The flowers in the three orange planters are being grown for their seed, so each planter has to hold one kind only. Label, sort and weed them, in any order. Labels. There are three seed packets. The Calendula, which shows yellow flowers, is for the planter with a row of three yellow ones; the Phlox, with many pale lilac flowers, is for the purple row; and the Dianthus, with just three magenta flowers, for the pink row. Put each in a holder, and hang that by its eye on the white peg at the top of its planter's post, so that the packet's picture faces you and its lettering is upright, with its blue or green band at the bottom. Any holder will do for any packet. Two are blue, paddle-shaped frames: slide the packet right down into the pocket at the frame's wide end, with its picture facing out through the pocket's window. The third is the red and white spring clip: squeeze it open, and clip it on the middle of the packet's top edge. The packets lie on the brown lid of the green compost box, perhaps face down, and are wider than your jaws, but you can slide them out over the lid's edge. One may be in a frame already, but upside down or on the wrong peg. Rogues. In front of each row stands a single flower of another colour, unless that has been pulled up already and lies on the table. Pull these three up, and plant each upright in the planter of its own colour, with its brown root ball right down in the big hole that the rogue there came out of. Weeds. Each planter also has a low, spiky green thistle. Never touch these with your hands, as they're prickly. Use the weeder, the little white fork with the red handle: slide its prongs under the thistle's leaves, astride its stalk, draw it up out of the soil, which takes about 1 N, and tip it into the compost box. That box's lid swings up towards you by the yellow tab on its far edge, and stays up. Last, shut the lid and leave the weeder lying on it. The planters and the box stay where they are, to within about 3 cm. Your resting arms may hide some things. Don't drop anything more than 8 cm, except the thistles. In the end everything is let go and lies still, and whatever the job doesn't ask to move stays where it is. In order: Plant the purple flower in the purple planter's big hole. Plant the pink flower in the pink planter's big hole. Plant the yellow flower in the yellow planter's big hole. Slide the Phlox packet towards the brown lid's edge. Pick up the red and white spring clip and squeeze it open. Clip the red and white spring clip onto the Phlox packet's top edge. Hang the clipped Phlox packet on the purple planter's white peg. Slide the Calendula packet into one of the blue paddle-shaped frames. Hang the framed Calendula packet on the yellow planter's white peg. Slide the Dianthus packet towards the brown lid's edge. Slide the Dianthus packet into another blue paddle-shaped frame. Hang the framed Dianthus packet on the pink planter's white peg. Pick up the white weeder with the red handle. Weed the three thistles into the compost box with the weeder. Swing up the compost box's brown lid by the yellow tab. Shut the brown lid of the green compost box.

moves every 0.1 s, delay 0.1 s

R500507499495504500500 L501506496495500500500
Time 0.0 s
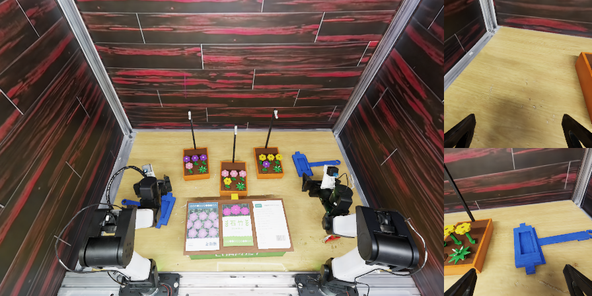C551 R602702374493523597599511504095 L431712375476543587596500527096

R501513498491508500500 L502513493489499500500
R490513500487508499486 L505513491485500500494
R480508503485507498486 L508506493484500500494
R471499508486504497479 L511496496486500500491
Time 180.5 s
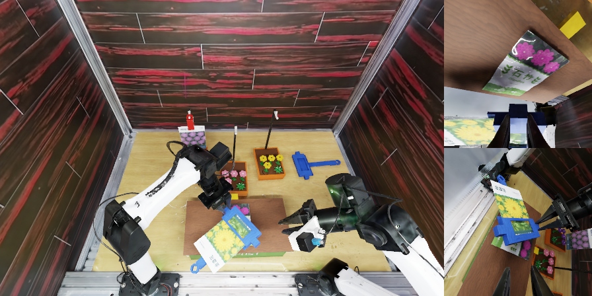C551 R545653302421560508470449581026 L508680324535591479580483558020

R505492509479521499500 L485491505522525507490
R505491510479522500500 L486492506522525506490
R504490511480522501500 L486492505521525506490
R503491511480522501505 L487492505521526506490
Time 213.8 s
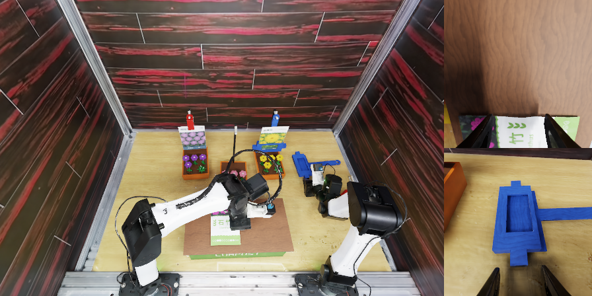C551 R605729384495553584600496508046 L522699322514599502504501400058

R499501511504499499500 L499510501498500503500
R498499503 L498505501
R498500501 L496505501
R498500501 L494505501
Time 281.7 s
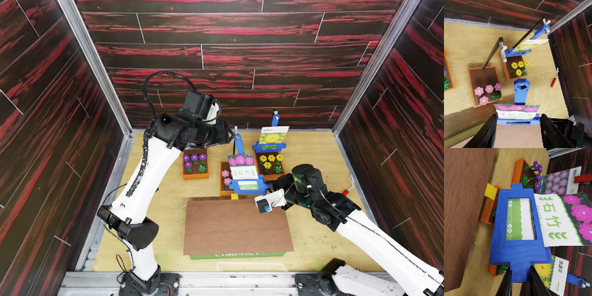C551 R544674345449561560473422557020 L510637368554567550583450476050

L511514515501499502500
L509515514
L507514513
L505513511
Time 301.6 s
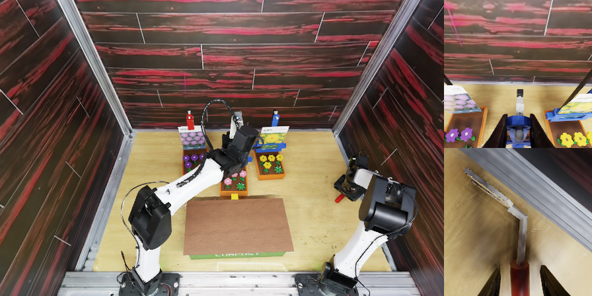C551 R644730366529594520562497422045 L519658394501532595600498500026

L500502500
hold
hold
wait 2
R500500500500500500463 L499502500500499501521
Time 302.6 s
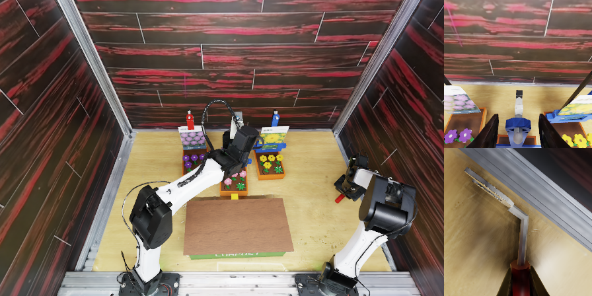C551 R644730366529594520562497422018 L519658394501531595600497500045

R500500500500500500490 L500503499
L500503499
hold
L499499494500499500500
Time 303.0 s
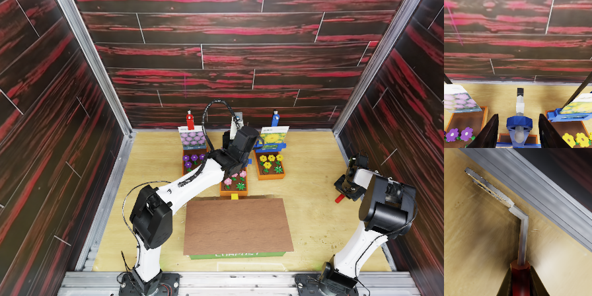C551 R644730366529594520562497422018 L518659394500533595600499500045

L497496489501498499500
R500498499 L495495479500497499500
R500496499 L495494469
R498490495498500501490 L503490461499504494500
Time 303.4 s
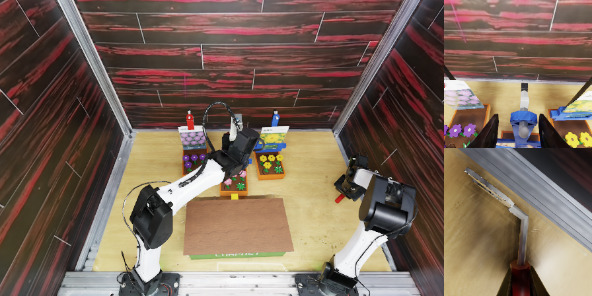C551 R644730366529594520562497422018 L518662391497535594600500503045

R496485492496500502490 L509483459500510488500
R494475492497501502490 L510481461500515484500
R493467492499502502490 L511484463499519481500
R485459500507504502490 L510488463499520480500
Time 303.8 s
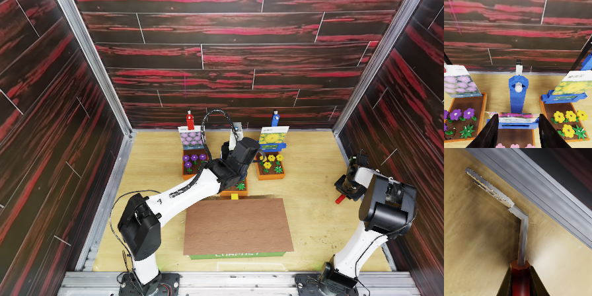C551 R643729363527595515562495422018 L519660381506536593600493496045

R479452509515505502490 L509490463499521479500
R478458514517505502490 L510490469500518482500
R468467511516504505490 L508491470500518483494
R462477506515504508490 L505494469500518484494
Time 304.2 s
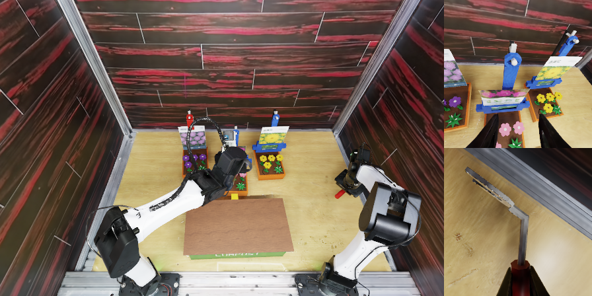C551 R637716365527593524559504419018 L518661371528537589595477480044

R457480504515504510490 L501499466500518485500
R454478505515505512490 L499499466500518484500
R454478506514505513490 L498498468501517484500
R452480504513505514490 L496500470500517484500
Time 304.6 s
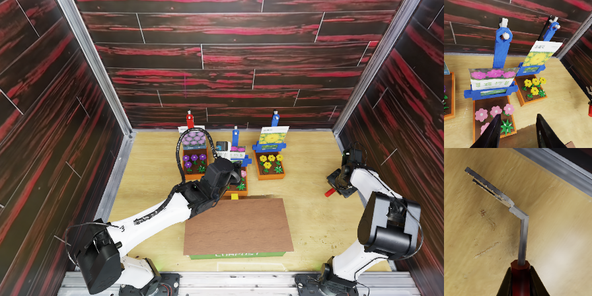C551 R625714365520593530556515418018 L517665361542538582590469468040

R465485501509504512490 L500496478501513487500
R464486500508504512490 L500496479500513486500
R461484501507505513490 L500499478498513485500
R454484499507504515490 L496505475496513484500
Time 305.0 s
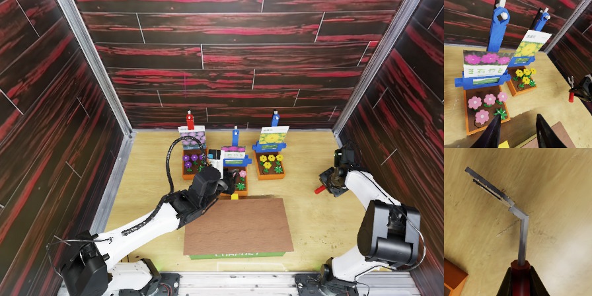C551 R614711365512593536550526417018 L514669355554536576583459461040

R449481501507503516490 L498505480496511486500
R450481501507504516490 L502504486497509487500
R452481502507504515490 L503504491498508488500
R452480503507504515490 L505506498499506491500
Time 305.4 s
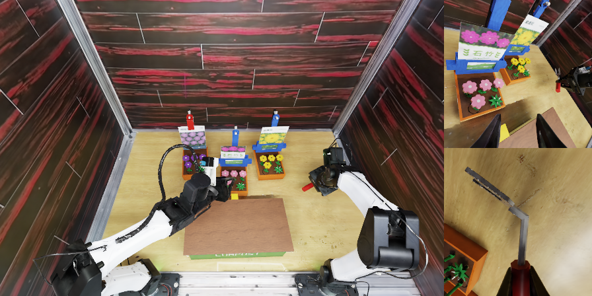C551 R600708366501592540545535418018 L512675351562536570576449459040

R453478504507503515490 L508506504500504494500
R454477506507503515490 L511506508501503496500
R453475507506503515490 L509503506502503497500
R452472509507503515490 L506495503503502496500
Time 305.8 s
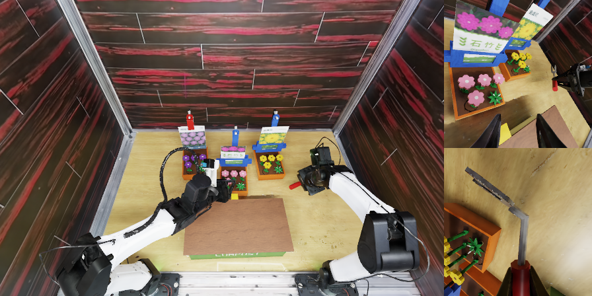C551 R586706366491591541539541417018 L513681352563538567574446461040

R451469511507503516490 L504489501504502496500
R465475508506502513490 L504488500504502496500
R466477507505502513490 L503489500504502496500
R462478507504502513490 L503489500504502496500
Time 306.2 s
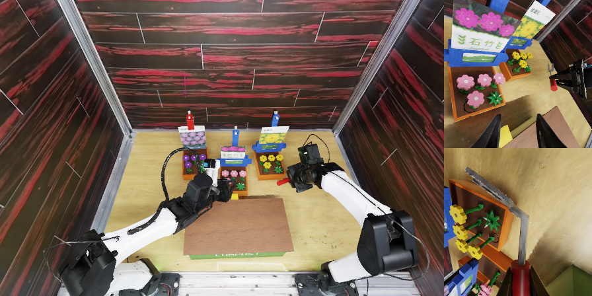C551 R573701367482588543532547418018 L514682353563538567574446461040

R453476507504501514490 L503490499504502496500
R447476507504500514490 L502492499503502497500
R449480506502500514490 L501495498502502498500
R451481506501501513490 L500498498
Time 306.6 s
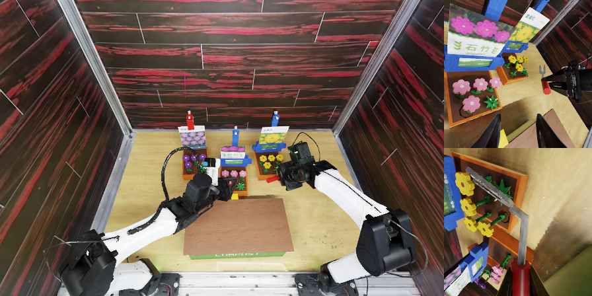C551 R560697367474586544527550418018 L515679353565534568572445458040

R451480507502500511490
R452480506503498509490
R456481505503497508490
R464484505503498507490
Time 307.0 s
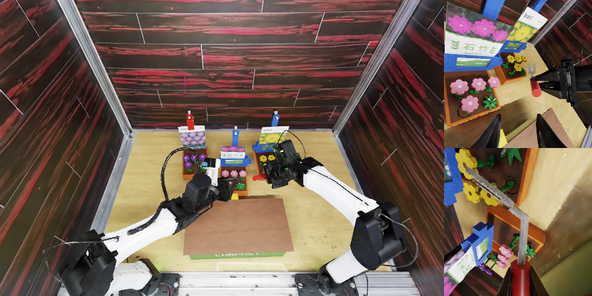C551 R546695368467584542525551418018 L515679353566534567571444458040

R476486506503499505490
R479487506503499504490
R481486506504499504490
R481487505504498503490
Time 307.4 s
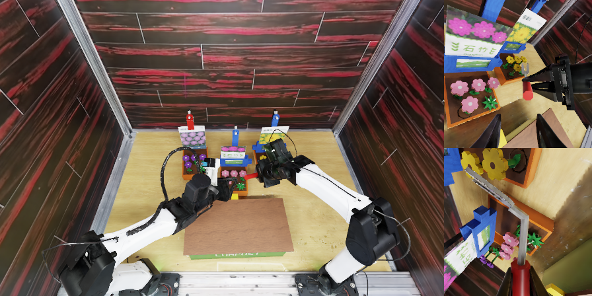C551 R539693368464584541525551418018 L515679353566533567571444457040

R483488504504498503490
R485488505504498503490
R486488505504499503490
R486488505504499503490
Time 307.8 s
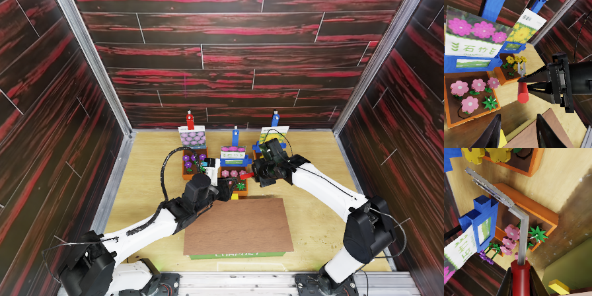C551 R534693368462583540526552418018 L515679353566533567571445457040

R485488505504498502490
R488488505504498502490
R491489505504499502490
R494490504504500502490
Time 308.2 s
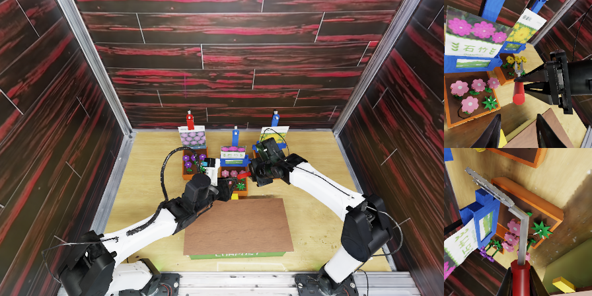C551 R532692368461583541527552419018 L515679353566533567571445457040

R495490503503500502490
R495491503503499502490
R495490503503499502490
R495491503503499502490
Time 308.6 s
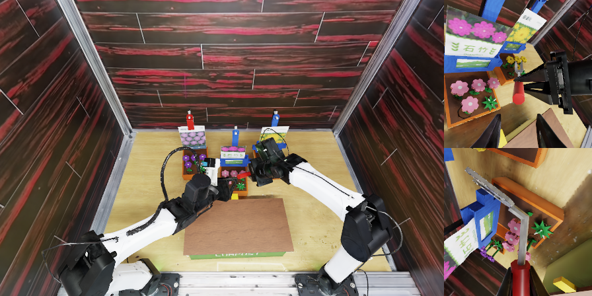C551 R532692368461583541526553419018 L515679353566533567571445457040

R496492503503499502490
R497495502
R499496502
R499497501
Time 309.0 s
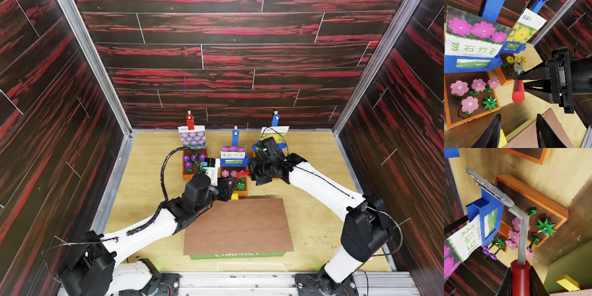C551 R531691369460581542526554420018 L515679353566533567571445457040

R500497500
R500498500
R500498499
hold
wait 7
